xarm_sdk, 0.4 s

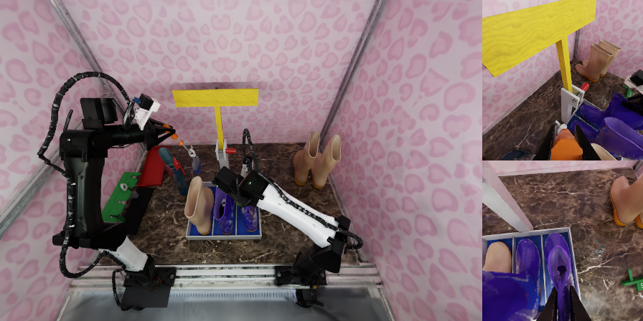R 259 -100 271, 63 -11 -77, -13 -99 3, 13. L 352 157 482, 55 -74 -39, -80 -60 1, 20. Camera -112 -82 889, 63 1 -78, -1 -100 -2
right.set_servo_cartesian([258.6, -100.3, 270.9, 177.7, -39.7, -6.1])
right.set_gripper_position(122)
left.set_servo_cartesian([352.3, 156.9, 481.9, 178.6, -67.2, -52.0])
left.set_gripper_position(180)

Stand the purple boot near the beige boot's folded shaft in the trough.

right.set_servo_cartesian([258.2, -103.4, 256.2, 178.2, -39.9, -6.0])
right.set_gripper_position(0)
left.set_servo_cartesian([352.3, 156.9, 482.1, 178.6, -67.2, -52.0])
left.set_gripper_position(0)
